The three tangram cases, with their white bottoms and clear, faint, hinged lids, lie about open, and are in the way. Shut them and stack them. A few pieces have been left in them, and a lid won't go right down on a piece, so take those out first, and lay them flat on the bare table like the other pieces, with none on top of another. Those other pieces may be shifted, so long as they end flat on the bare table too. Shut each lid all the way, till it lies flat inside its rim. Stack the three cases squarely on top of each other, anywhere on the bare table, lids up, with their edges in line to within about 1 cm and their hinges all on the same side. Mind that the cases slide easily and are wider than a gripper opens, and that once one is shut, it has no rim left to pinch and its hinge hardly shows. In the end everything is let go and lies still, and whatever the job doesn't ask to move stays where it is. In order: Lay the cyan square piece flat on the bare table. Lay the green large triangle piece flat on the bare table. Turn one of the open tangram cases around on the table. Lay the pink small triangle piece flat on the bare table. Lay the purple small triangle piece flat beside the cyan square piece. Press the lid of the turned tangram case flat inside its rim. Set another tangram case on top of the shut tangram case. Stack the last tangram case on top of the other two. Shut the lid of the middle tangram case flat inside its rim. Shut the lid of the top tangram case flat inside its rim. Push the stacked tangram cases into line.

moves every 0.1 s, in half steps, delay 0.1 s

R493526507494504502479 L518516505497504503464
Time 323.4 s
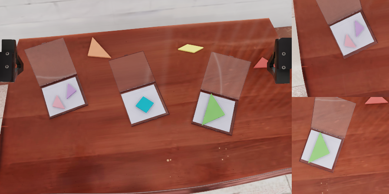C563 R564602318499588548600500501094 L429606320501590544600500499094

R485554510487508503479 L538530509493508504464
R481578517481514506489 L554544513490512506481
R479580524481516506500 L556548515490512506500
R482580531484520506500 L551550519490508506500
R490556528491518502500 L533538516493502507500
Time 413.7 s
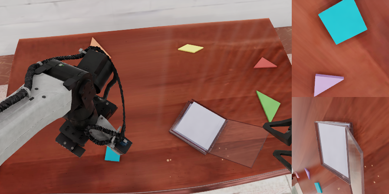C563 R569651300443563553547578459093 L465661306500600500446500416093

R479506503505500512500 L492490497
R480504502505500512500 L497490497
R477504501505500514500 L497490497
R477504501505500514500 L497492497
R482502500503500513500 L497492497
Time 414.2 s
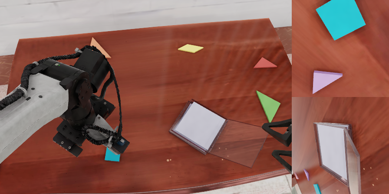C563 R568652300442562554546579459093 L464661307500600500446500416093

R489498502504500507500 L497492497
R493498501 L496494496
R494498500 L496496496
L499496496
hold
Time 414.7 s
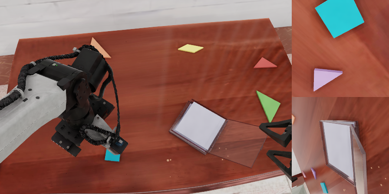C563 R567652300440558555542582460093 L463660306500600501444501417093

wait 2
L503498503
L503498503
L503498503
L503498503
L503498503
L503498503
L503498503
L503498503
L503498503
L503498503
L503498503
hold
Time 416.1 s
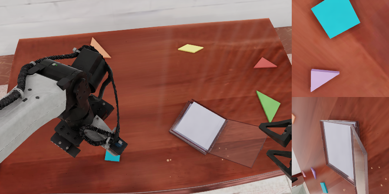C563 R567652300440558555542582461093 L463660306500600500444500417093

hold
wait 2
R471500504499484499500
R443500508499468499500
R447500507499470499500
R473500503499484499500
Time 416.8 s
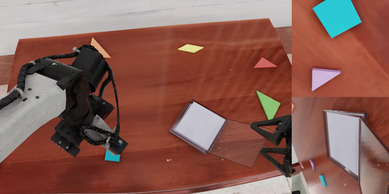C563 R561652301434558548547582466093 L463660306500600500444500417093

R481484506
R475468511496500496500
R462454526494502490500
R459446539490506485500
R463452554486510478500
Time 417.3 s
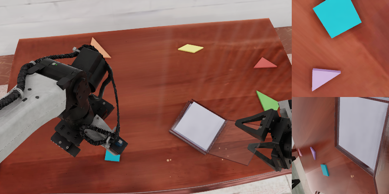C563 R552648302431560541551580469093 L463660306500600500444500417093

R470460569483516472500
R470474577482518468500
R469484586481522463500
R487488579489524467500
R488506580492526467500
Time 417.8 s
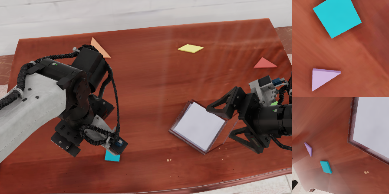C563 R537642308439575527565566463093 L463660306500600500444500417093

R484526581492524467500
R479532582493520468500
R475536583498518467500
R476540585501520465500
R475538581503518468500
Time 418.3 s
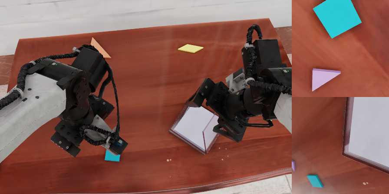C563 R529650314454587516574548453093 L463660306500600500444500417093

R475546581503518468500
R476546582506518471500
R475546581507516472500
R488526572511516479500
R494520569514516485500
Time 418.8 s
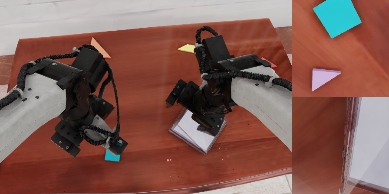C563 R521661319470595507581530450093 L463660306500600500444500417093

R494518566516514488500
R490524565515512490500
R491522559513510491500
R493516559515510492500
R496510559516510494500
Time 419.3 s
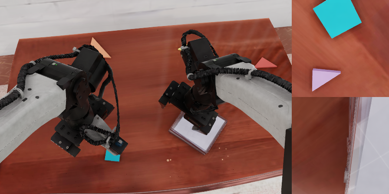C563 R519667321475597506582524448093 L463660306500600500444500417093

R495510558517510495500
R495512555517508495500
R494514553516508494500
R494516551514508495500
R497512548513508494500
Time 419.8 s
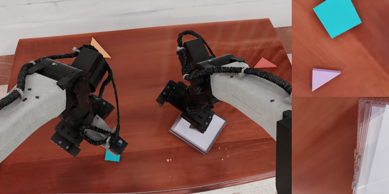C563 R518669323476597507582524448093 L463660306500600500444500417093

R498508547514508495500
R498508547514508495500
R500508545513508497500
R500508545513508497500
R500508545513508497500
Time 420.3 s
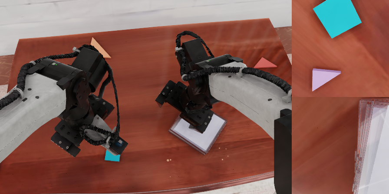C563 R518670323476597507581524447093 L463660306500600500444500417093

R500508543513506497500
R500506540513506497500
R500506540513504497500
R500484540514504498500
R502460538514504498500
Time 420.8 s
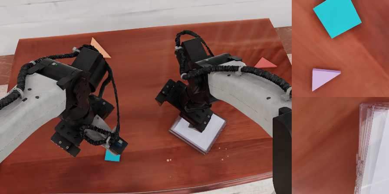C563 R518670324477597507581523446093 L463660306500600500444500417093

R528454526513502497500
R557450511513502497500
R566458493509500495500
R582466481507498496500
R586486464503494495500
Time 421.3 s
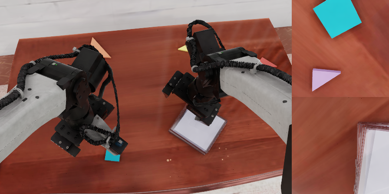C563 R523663327476596514580528447093 L463660306500600500444500417093

R589500456499494496500
R589504456499492496500
R579502462501490499500
R566500466503488500500
R540498473504490502500
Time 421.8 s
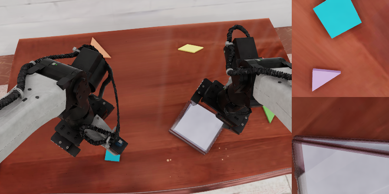C563 R540664321479597513581524446093 L463660306500600500444500417093

R518510484504490502500
R505520493503492503500
R503526500503494503500
R502526506505496503500
R504524510505498503500
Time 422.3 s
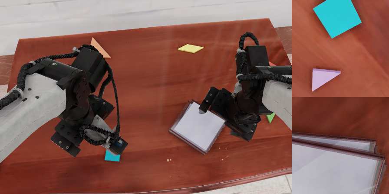C563 R544667317479597510583523449093 L463660306500600500444500417093

R503524513
R503524516505500503500
R502526514
R502526514
R502524514
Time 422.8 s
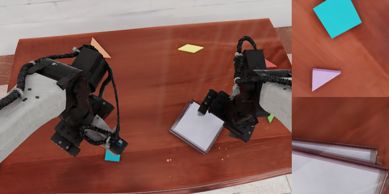C563 R544670318479597510583524450093 L463660306500600500444500417093

R502516514505502503500
R502512511
R501510510
R501510507
R501508507
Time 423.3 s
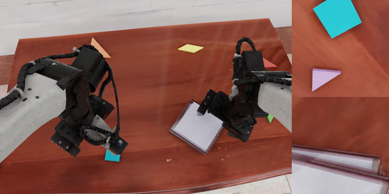C563 R544672319478597511583524450093 L463660306500600500444500417093

R502508506
R502506506
R501506504
R501502504
hold
